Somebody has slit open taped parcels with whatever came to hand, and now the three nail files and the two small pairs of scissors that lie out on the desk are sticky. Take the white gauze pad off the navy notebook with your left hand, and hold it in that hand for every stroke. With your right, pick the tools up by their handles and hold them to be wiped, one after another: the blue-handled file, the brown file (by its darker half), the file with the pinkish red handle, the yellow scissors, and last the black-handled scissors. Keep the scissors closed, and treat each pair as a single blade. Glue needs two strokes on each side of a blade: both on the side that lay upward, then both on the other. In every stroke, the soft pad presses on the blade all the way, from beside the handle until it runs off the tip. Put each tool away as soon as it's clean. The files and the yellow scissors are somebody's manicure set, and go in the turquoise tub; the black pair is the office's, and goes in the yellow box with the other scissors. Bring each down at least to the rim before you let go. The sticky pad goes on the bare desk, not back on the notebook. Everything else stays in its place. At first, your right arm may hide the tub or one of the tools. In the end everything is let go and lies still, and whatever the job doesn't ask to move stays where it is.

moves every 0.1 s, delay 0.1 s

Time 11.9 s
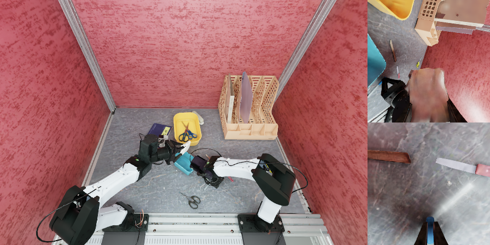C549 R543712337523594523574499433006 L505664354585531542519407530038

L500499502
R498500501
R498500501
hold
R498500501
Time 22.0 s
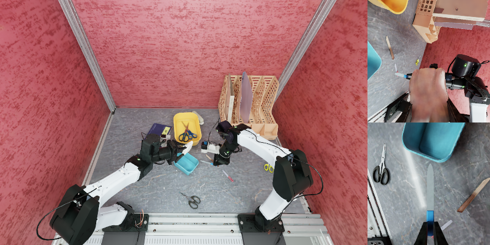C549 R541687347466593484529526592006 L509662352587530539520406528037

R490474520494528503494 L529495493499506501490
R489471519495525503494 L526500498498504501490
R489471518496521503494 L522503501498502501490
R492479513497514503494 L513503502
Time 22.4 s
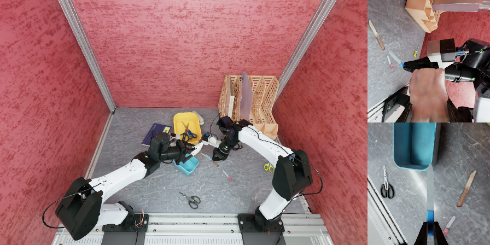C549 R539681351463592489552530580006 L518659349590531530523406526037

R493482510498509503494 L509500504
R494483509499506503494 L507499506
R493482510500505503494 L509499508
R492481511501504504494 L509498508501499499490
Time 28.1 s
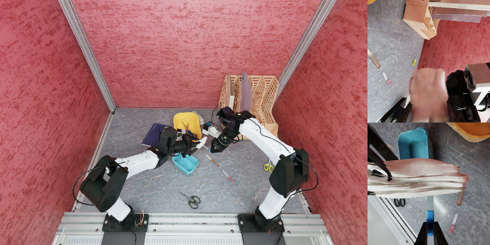C549 R537671356460591492563534570006 L524666363591527532520405525037

L478513508497503504490
L480522503497504504490
R501501498 L483529497497504503490
R501501498 L488537488498504502490
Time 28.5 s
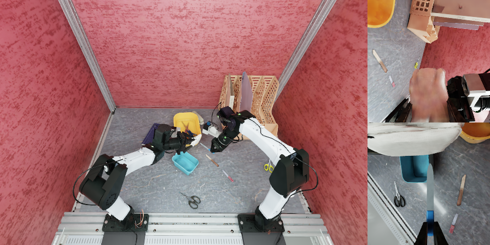C549 R537671357459591492563534570006 L518668367590529533521406526037

R501501498 L491543481498504502490
R501501498 L505532473499504501490
R501501498 L518516470501504500490
R501501499 L525503470502503499490
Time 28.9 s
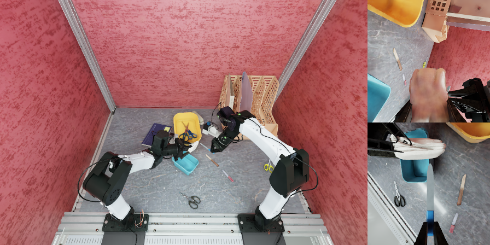C549 R537671356460591492563534570006 L517679361590532529524407528037

L517501479
L509502486
L506502489500497500490
L507502488500497501490
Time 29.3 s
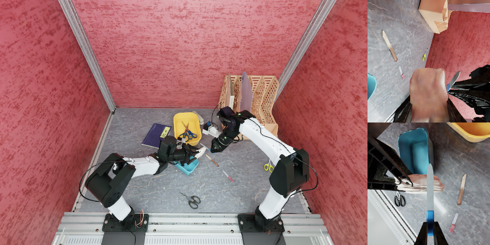C549 R537671356460591492563534570006 L524678356591531527524406526037

L507502486
L504502488
L501501491
L501501491
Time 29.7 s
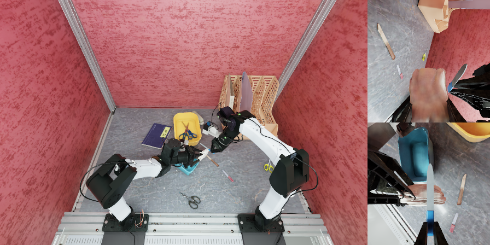C549 R537671356460591492563534570006 L528679353591531528524406526037

L501501491
L501500490
L499500492
L497501494
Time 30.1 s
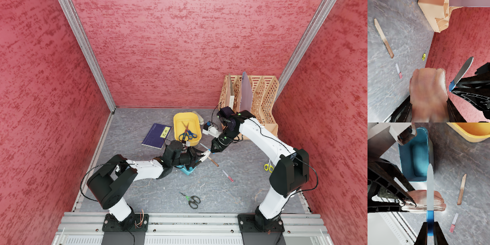C549 R537671356460591492563534570006 L530679351591531528524407526037

L496501495
L495500496
L495501495
L495501495
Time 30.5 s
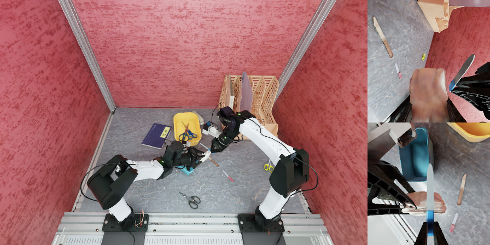C549 R537671356460591492563534570006 L531678351590531529524407526037

L495501495
L496500496
L497498497
L499498498
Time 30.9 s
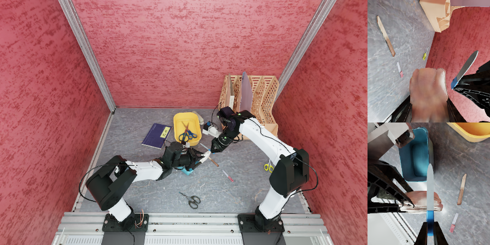C549 R537671356460591491563534570006 L530679350590531529524407526037

L499500499
hold
L500502500
L500502500
L500502500
L500502500
L500502500
L500502500
L500502500
L501494502
L503486505
L504481506
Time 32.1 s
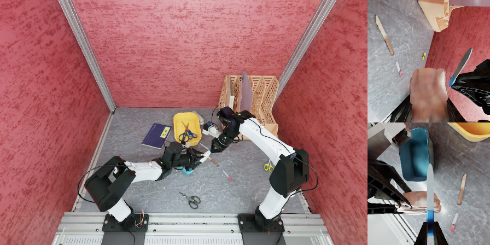C549 R537671356460591491563534570006 L529679349590533528525407527037

L506474508
L498478512
L491486516
L486490518
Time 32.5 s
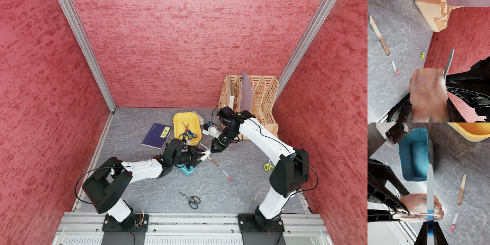C549 R537671356460591491563534570006 L530675351590533529525407528037

L484489520
L485488518503502498490
L486488516503504498490
L486488516503504498490
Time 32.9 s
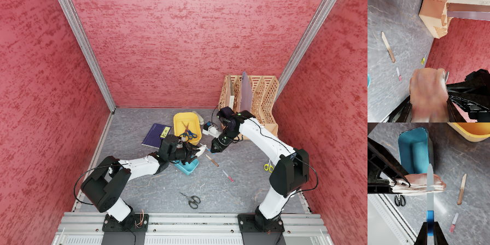C549 R537671356460591491563534570006 L524675357589534531525408530037

L486488516503504498490
L486490516503504498490
L486490518504504498490
L488503511504504498490
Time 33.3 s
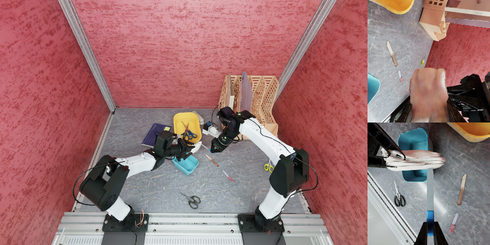C549 R537671356460591492563534570006 L518674362589533531524408530037

L490519501503504499490
L506522486501505500490
L519517476501504500490
L527503476502503499490
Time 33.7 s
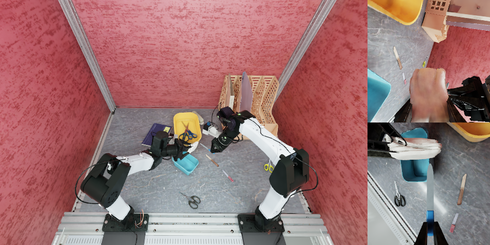C549 R537671356460591491563534570006 L516679360590533529525408530037

L533496476503501498490
L531495479502498499490
L527495482502497499490
L519488493502496499490
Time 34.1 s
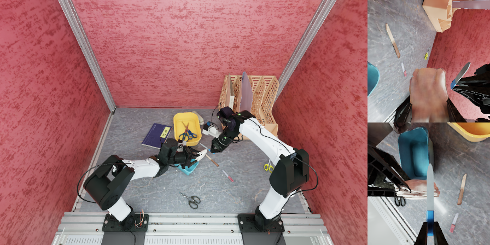C549 R537671356460591491563534570006 L526680351591533525526407527037

L510480505502496498490
L505475511502496498490
L505471513502497498490
L497476516501498498490
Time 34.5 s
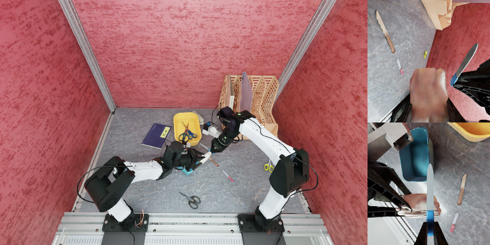C549 R537671356460591491563534570006 L530677349591533527526407527037

L489485518
L483490521
L482489521
L484487519503502498490
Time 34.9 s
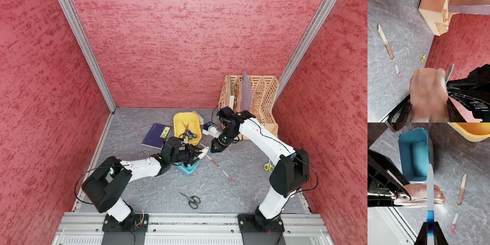C549 R537671356460591491563534570006 L526676354589534530525408530037

L485487517504504498490
L485488517504504498490
L485488517503504498490
L485489518503504499490
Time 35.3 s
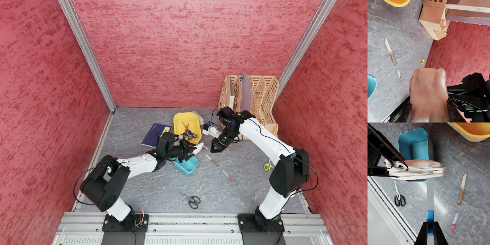C549 R537671356460591491563534570006 L520675360589533531524408530037

L485489519504504499490
L482487506503501499490
L479488492502498500490
L472486482501495500490
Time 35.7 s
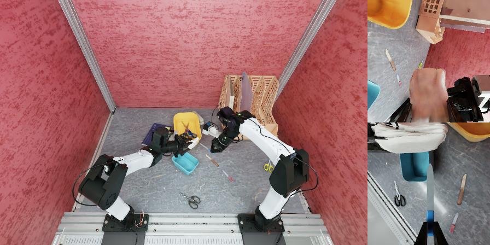C549 R537671356460591491563534570006 L514672365589532533523407529037

L466481480501491500490
R489506498503499497494 L460483487501487500490
R479512497505497494494 L458489492498484501490
R469518496508496491494 L456496495497483501490
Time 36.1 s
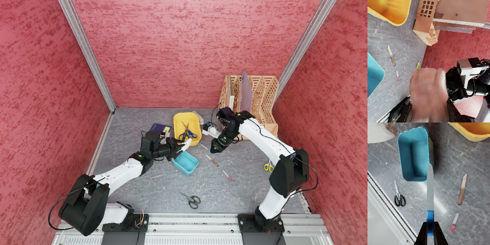C549 R534673355462592491562533571006 L502664358585528543518405526037

R464521500511496490494 L455499497496483501490
R465523505513498488494 L455500498495482501490
R466524508514499488494 L455499498495482501490
R466523509514500488494 L456499497495483501490
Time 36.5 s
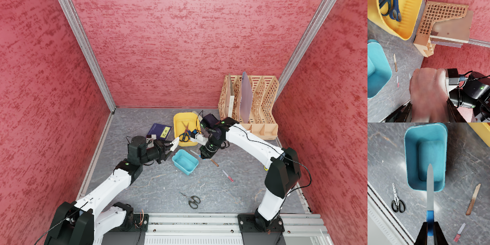C549 R524678351471596494559523577006 L490661357578528557513405529037

R466521510515500489494 L455500496495483501490
R469523513514501491494 L469505497495488501490
R473525515514501494494 L484508498495494501490
R482516516512502497494 L495511499494498501490
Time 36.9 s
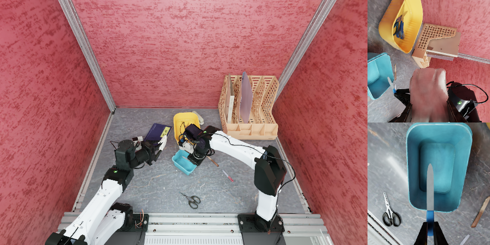C549 R514688348484599500557509581006 L478658356568527568508405530037

R489517516510502499494 L497510500495499501490
R494520513507502500494 L497508501496499501490
R496525510505501499494 L498507501497499501490
R496519509505501500494 L498505501
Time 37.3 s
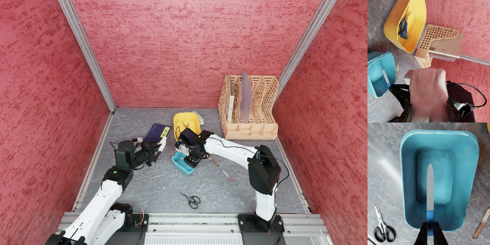C549 R511694350486599506558504581006 L478660356567530568509406533037

R495516509505501500494 L499503501
R494512508505501501494
R494511508505500501494
R495512507504500501494
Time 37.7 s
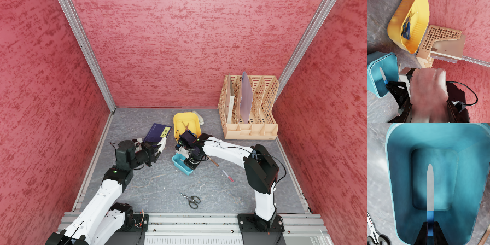C549 R511700351486599506559503581006 L477661356567531568509407534037

R496512507504500500494
R496511507504500500494
R496511506504500500494
R496510506504500500494
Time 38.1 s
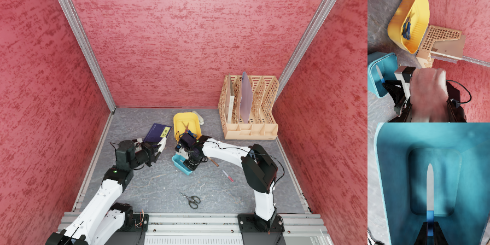C549 R511703351486599507559503581006 L477661356567531568509407535037

R497507506503500500494
R496504506503500500494
R497503506503500500494
R497502506503500500494
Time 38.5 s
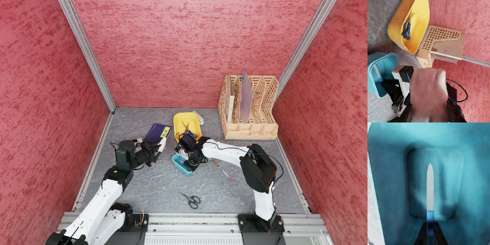C549 R511704351486599507559503581006 L477661356567531568509407535037

R497502505503500500494
R498502505
R498501503
R499500502
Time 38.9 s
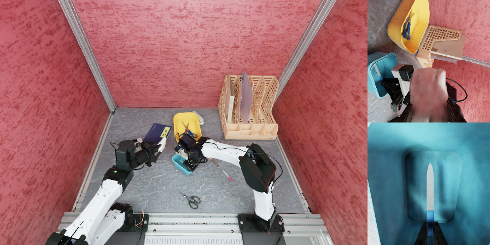C549 R510705352486599509559501581006 L477661356567531568509407535037

hold
hold
hold
R500500500500500500514
R500500499500500500513
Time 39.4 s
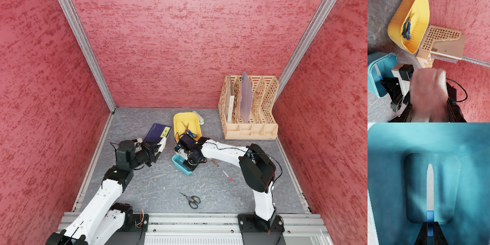C549 R510705352486599510559500581007 L477661356567531568509407535037

R500500499500500500511
hold
hold
hold
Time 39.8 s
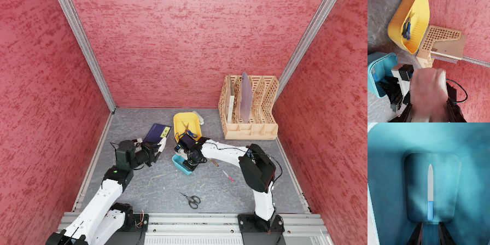C549 R510705352486599510558500581019 L477661356567531568509407535037

R500488500
R500476500
R501462500
R500450502
R512451503502503502500
R525456503502506503500
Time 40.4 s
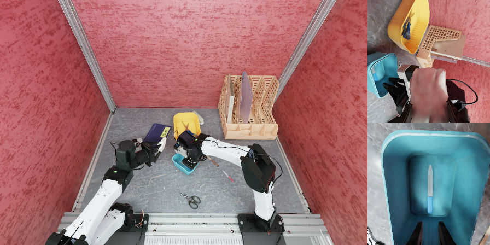C549 R510699353487599509558501581019 L477661356567531568509407535037

R537472503503509503500
R545489505503511503500
R546503506502511503500
R541507509503510504500
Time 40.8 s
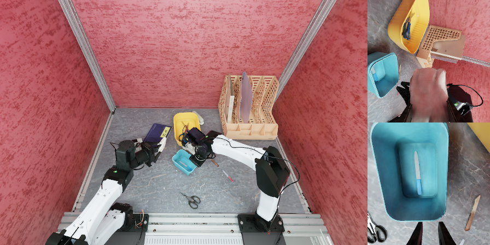C549 R521694352487599511565500576019 L477661356567531568509407535037

R536504513505508505500
R534500515507506506500
R531497515507504506500
R527496514507502506500
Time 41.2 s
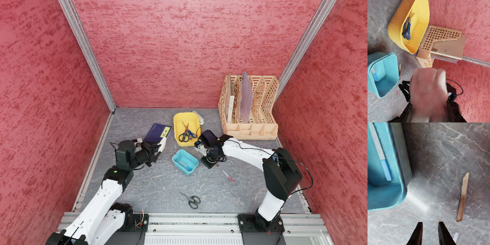C549 R536700354489599512573500568019 L477661356567531568509407534037

R521495512506500506500
R511493509505499505500
R507492507504498505500
R506492506504498505500
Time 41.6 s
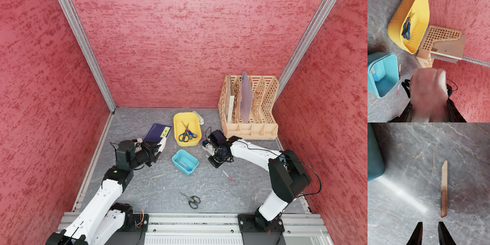C549 R544702356488598515575499566019 L477661356567531568509407534037

R509493505503498504500
R509492505503498504500
R506491505503498504500
R505491504503498504500
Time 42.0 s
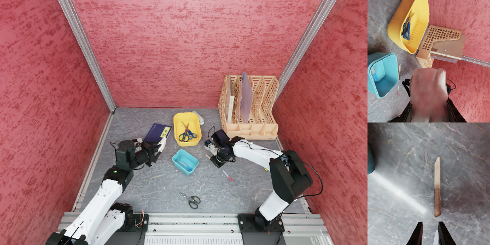C549 R547703357488598515575499566019 L477661356567531568509406534037

R505492503503498504500
R506492503503499504500
R503491503503499504500
R500490503503498504500
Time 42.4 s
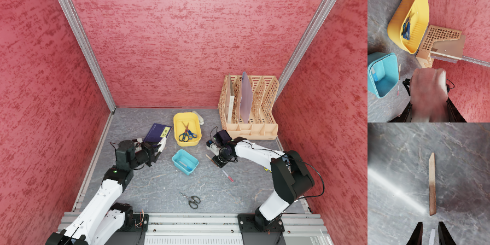C549 R550704357488598516575499566019 L477661356567531568509406534037

R498489503503498504500
R498489503503498504500
R498490502502499504500
R498490502502499504500
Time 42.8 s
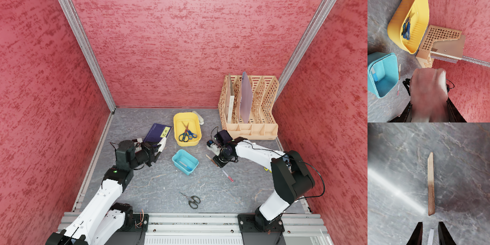C549 R550703358487598516575499566019 L477661356567531568509406534037

R498491502502499503500
R499495501
hold
hold
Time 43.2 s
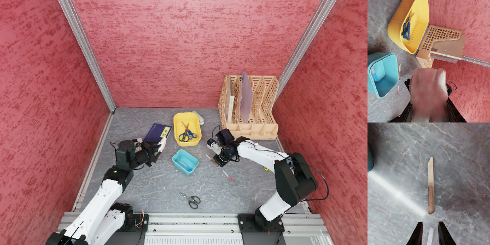C549 R549701358484597518574500567019 L477661356567531568509406534037

hold
hold
R499509502500500500513
R498516503500500500513
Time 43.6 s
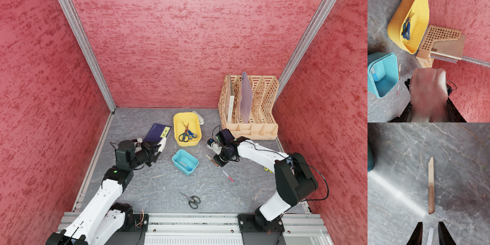C549 R549701358484597518574500567022 L477661356567531568509406534037

R498518503500500500507
R498521503
R498521503
R498520503
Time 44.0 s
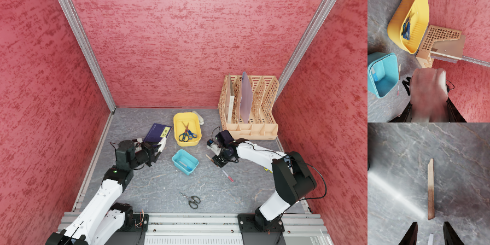C549 R549704359483597519574500567031 L477661356567531568509406534037

R498518502
R498517501
R499517500
R499517499
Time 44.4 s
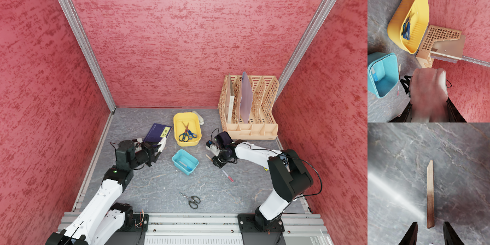C549 R549708360483597520574500567031 L477661356567531568509406534037

R499516499
R499513499
R499511499
R500509498
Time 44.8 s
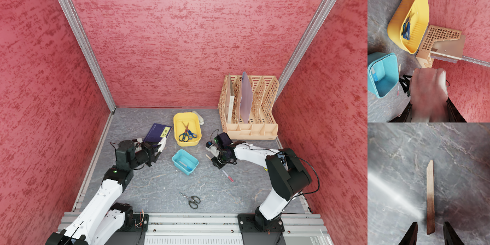C549 R549710360483596520574500567031 L477661356567531568509406534037

R500509498
R500510497497500498500
R500509497497500498500
R501508497
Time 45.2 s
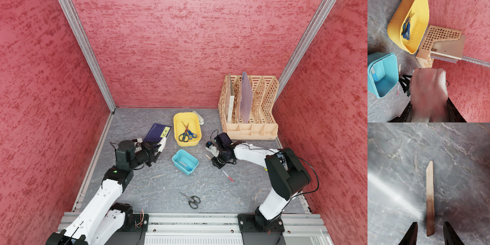C549 R549711360483597519574500567031 L477661356567531568509406534037

R500503499
hold
hold
R500500500500501500469 L511499497500503500490
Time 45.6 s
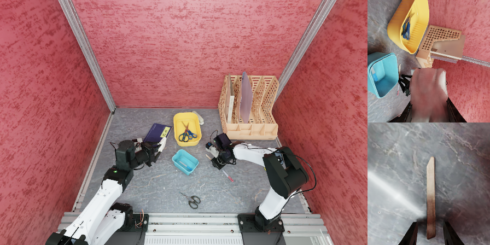C549 R549712360484597518574500567031 L477661356567531568509406534037

R500500500500500500469 L522497495500507500490
R500489500499500501488 L533496493500510500490
R500478500499500501492 L538496492500511499490
R499466499498499502492 L539496491500511499490
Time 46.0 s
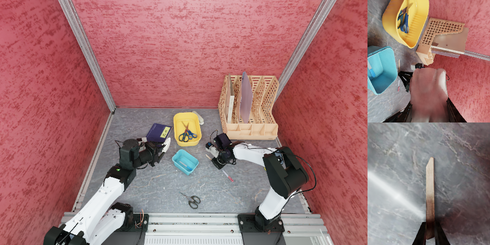C549 R549712359484597517574500567009 L484660354572532562512406533037

R496456500498499504492 L538496492499511499490
R493449499497498506492 L538494492499510499490
R492448496496497507492 L538493493499510499490
R491450493494496508492 L539494492499511499490
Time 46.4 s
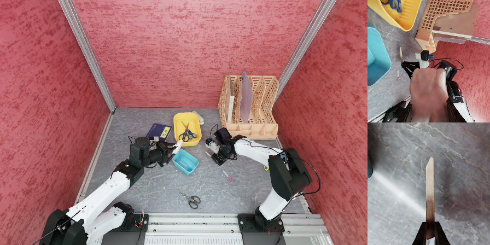C549 R547702361482597515574504567009 L497659351579532552517407531037

R490453488492495509492 L539496492499511499490
R489453487491495510492 L539497492499511499490
R487454486490495511492 L539497491499511499490
R491465487492496508492 L527497494499507498490
